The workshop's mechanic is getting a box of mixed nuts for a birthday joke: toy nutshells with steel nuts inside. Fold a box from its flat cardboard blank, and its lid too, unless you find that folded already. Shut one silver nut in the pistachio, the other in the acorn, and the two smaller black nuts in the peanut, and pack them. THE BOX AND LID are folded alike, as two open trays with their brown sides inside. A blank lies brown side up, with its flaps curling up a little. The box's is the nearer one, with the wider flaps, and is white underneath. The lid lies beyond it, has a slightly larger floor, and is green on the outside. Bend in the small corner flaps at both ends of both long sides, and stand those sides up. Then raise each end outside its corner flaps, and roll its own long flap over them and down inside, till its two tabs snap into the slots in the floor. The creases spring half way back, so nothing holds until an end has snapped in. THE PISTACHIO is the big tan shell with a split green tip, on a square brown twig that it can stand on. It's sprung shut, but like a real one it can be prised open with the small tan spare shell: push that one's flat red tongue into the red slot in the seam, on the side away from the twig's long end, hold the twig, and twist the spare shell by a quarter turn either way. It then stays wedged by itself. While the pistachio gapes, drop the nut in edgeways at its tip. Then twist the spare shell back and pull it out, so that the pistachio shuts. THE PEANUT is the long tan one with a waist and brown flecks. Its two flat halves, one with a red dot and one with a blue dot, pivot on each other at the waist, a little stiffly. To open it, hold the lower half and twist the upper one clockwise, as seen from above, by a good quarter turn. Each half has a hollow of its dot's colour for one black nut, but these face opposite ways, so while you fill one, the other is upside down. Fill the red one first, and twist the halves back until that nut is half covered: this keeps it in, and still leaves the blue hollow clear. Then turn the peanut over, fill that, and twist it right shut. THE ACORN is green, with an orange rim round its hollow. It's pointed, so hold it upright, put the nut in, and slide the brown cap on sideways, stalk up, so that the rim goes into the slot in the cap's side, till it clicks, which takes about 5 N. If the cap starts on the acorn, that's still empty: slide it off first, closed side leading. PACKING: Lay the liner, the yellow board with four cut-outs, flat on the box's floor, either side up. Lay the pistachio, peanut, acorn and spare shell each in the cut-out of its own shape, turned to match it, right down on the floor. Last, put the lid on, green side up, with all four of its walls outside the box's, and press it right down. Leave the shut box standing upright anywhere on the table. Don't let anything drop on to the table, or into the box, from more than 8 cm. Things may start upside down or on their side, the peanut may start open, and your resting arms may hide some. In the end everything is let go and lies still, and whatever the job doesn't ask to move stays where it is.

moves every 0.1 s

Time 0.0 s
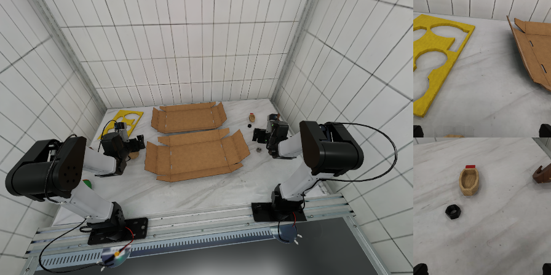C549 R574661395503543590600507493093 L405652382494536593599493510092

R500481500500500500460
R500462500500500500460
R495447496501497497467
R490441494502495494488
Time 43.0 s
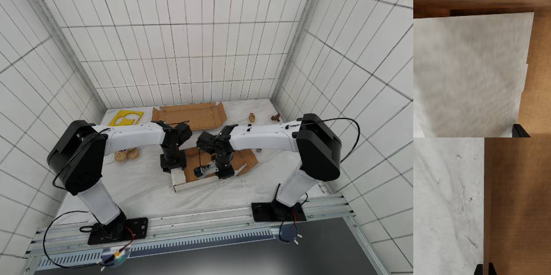C549 R519661334496600500474499596002 L463664341503600500598497521049

R497500504 L497511500500497503500
R497500504 L497511500500497504500
R497500504 L497511499500497504500
R497500504 L497511500500498503500
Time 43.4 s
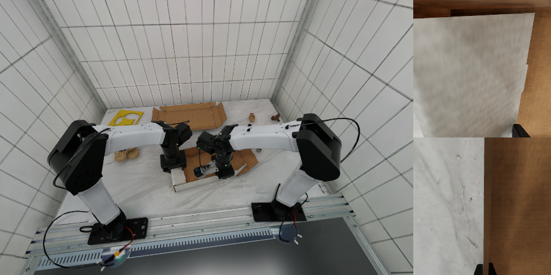C549 R519661334496600500474499596002 L463664341503600500598497522049

R497500504 L498510500501498503500
R497500504 L498510501501498503500
R497500504 L497510500501498503500
R497500504 L497510500501498503500
R497500504 L497510500500498503500
R497500504 L497510500500498503500
R497500504 L497510499500498503460
R497500504 L497510500501498503460
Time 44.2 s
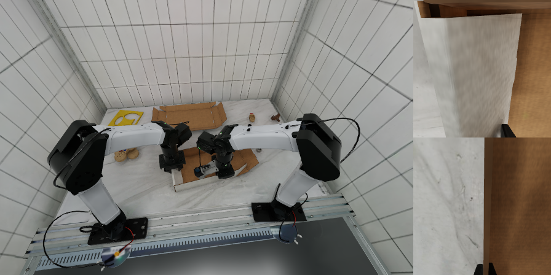C549 R519661334496600499475500597002 L460664340499600499597501523021

R496500504 L502509501501499501470
R496500505503500500499 L511508503502500497488
R496500506504500501499 L512508504502500496492
R496500506504500501499 L512508504502500496492
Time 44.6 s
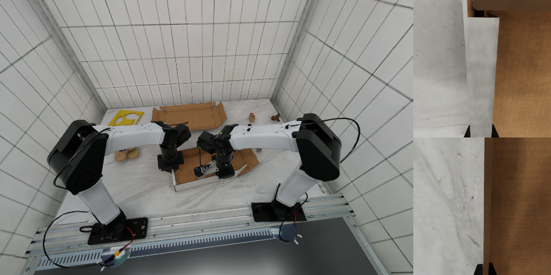C549 R519661334497600499475500597002 L459664340497600499597504523009

R496500506504500500499 L512508504502500496492
R496500506504500500499 L509508503502500496492
R496500506504500501499 L507509502502500497492
R496500506504500501499 L506509502502500496492
R496500506504500501499 L503509501502500497492
R496500506504500500499 L500509500502500497492
R496500506504500500499 L499509500
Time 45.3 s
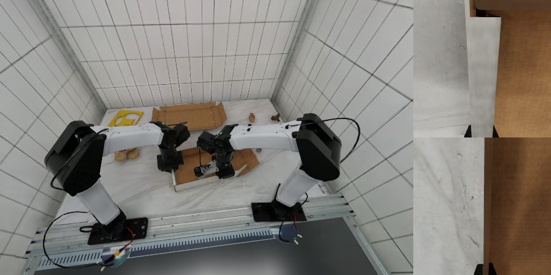C549 R519661334497600499475500597002 L459664340499600500597501523008

R496500506504500501499 L499509500
R496500506504500501499 L500509500
R496500506504500500499 L500509500
R496500506504500501499 L500509500
R496500506504500501499 L500509500
R496500506504500500499 L500509500
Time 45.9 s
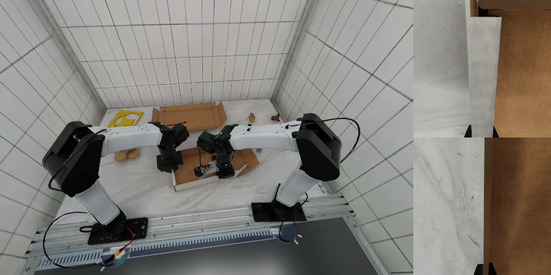C549 R519661334497600499475500597002 L459664340500600500597500523008

R496500506504500501499 L500509500
R496500506504500501499 L500509500
R496500506504500501499 L500508500
R496500506504500500499 L500509500
R496500506504500500499 L500509500
R496500506504500501499 L500509500
R496500506504500501499 L500509500
R496500506504500500523 L500509500
R496500506504500500523 L499509500
R498499506504499500517 L500509500
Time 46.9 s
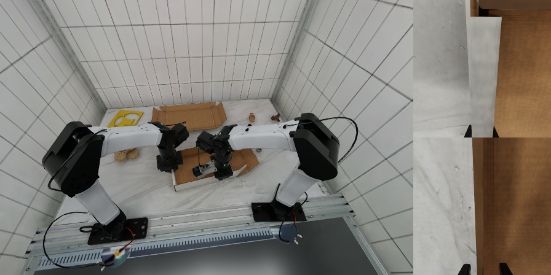C549 R517662334493600498476500597024 L459664340500600500597500523008

R503497506505499498500 L500508500
R505496506505499497500 L500509500
R507496507506499496500 L500509500
R507496507506499496500 L500509500
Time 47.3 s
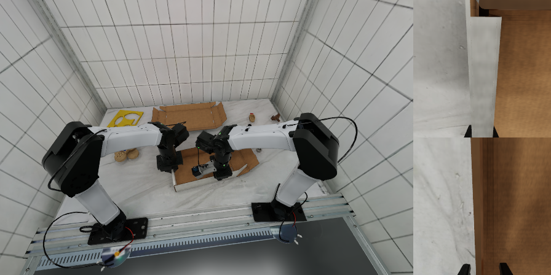C549 R516662334492600497476501597024 L459664340500600500597500523008

R508496507506499496500 L500509500
R508483507506499496500 L499509500
R508471507506499496500 L500508500
R509462508507502496500 L500509500
R510458510508504498500 L500509500
R517465510508512499500 L500509500
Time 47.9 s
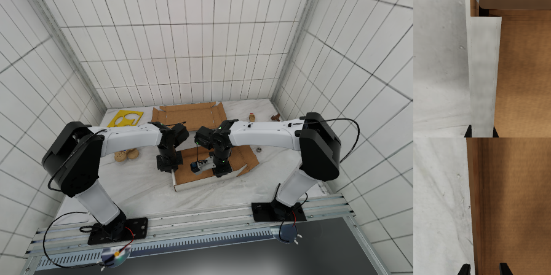C549 R515655334491600498478500598024 L459664340500600500597500523008

R522472511508518500500 L500509500
R525478513509523501500 L500509500
R525482514509525502500 L500509500
R526485513509526502500 L500509500
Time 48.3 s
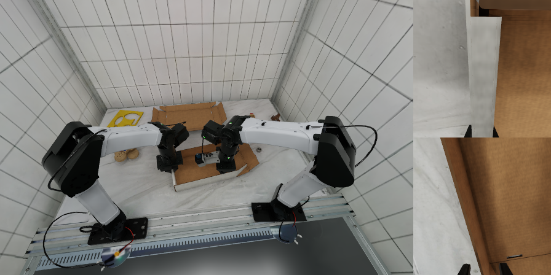C549 R519651335486599502499498600024 L459664340500600500597500523008

R524486514510527503500 L500509500
R523486515510527503500 L500509500
R522485516511528503500 L499509500
R522485518511528503500 L500509500
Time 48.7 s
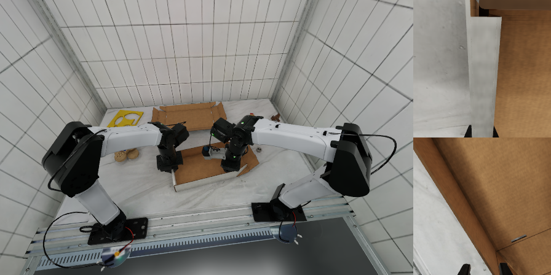C549 R524649335482598507525498597024 L459664340500600500597500523008

R522485518511529503500 L500509500
R523485519512529503500 L500509500
R523485519512529503500 L499509500
R524486519512529503500 L500509500
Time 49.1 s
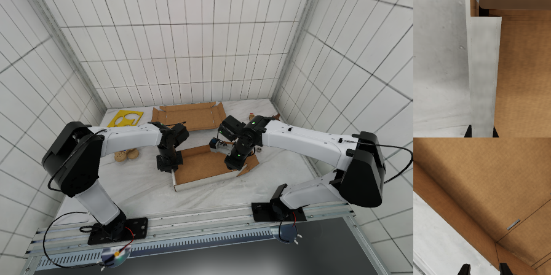C549 R527647336478597515550498587024 L459664340500600500597500523008

R524486520512530503500 L500509500
R524485520512530502500 L500508500
R524485520512530502500 L499509500
R524485520512530502500 L500509500
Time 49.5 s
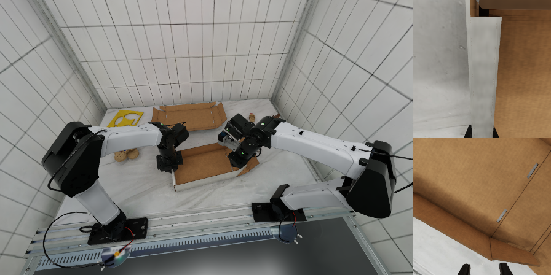C549 R531645337478595523571500570024 L459664340500600501597500523008

R525485520512530502500 L500509500
R525485520512529502500 L500509500
R524485519512527501500 L500509500
R522487518512524500500 L500509500
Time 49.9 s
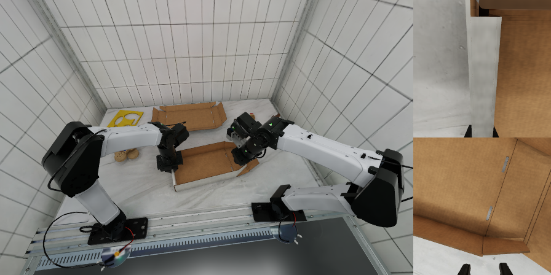C549 R534643339479593530586503550024 L459664340500600501597500523008

R518488515511517498500 L500509500
R519488515511516498500 L500508500
R520487516511516498500 L499509500
R520487516512516498500 L500509500
